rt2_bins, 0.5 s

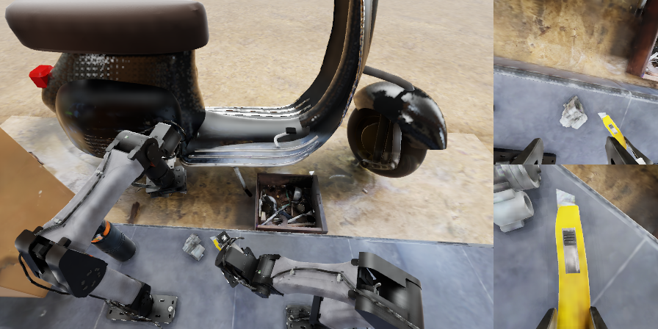R 141 7 214, 43 39 -81, 67 -74 1, 27. L 281 188 395, 18 -6 -98, 22 -97 10, 55. Camera -87 -55 974, 65 4 -76, 6 -100 0

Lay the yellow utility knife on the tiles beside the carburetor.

0 140 130 145 128 127 120 255 125 85 98 123 164 156 106
